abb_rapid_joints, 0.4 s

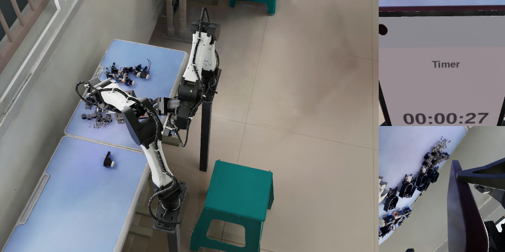R joints 88 100 66 -53 65 -39, 163 -6 293, 91 -1 -42, 34 59 73, 46. L joints -37 109 89 -67 38 -46, 230 8 280, -35 -51 -78, 23 -86 46, 78. Camera -240 968 1605, 15 -57 -81, -97 -25 0
T_ROB_R: MoveAbsJ [88.1,100.5,65.8,-53.1,65.3,-39.3], vmax, fine, tool0;
T_ROB_R: g_MoveTo 46.3;
T_ROB_L: MoveAbsJ [-36.9,109.2,88.6,-67.1,38.2,-45.9], vmax, fine, tool0;
T_ROB_L: g_MoveTo 78.2;

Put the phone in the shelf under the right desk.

T_ROB_R: MoveAbsJ [87.4,98.7,65.9,-50.0,64.8,-39.8], vmax, fine, tool0;
T_ROB_R: g_MoveTo 45.6;
T_ROB_L: g_MoveTo 37.6;
